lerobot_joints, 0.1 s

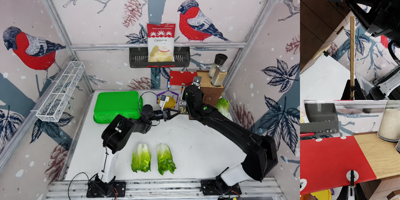R joints 31 87 74 -6 47 15, 443 -186 316, 93 -29 -23, -30 -95 -1, 10. L joints -34 121 66 69 53 -54, 352 -99 212, 4 -99 13, -73 6 69, 5. Camera -130 67 884, 66 0 -75, -2 -100 -1
{"right_j1.pos": 30.7, "right_j2.pos": 87.4, "right_j3.pos": 73.9, "right_j4.pos": -5.7, "right_j5.pos": 46.8, "right_j6.pos": 15.0, "right_grip.pos": 11, "left_j1.pos": -34.3, "left_j2.pos": 121.4, "left_j3.pos": 65.9, "left_j4.pos": 68.7, "left_j5.pos": 52.6, "left_j6.pos": -53.9, "left_grip.pos": 5}

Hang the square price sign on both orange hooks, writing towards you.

{"right_j1.pos": 30.2, "right_j2.pos": 87.3, "right_j3.pos": 72.3, "right_j4.pos": -4.5, "right_j5.pos": 46.1, "right_j6.pos": 14.7, "right_grip.pos": 0, "left_j1.pos": -34.3, "left_j2.pos": 121.4, "left_j3.pos": 65.9, "left_j4.pos": 68.7, "left_j5.pos": 52.6, "left_j6.pos": -53.9, "left_grip.pos": 0}
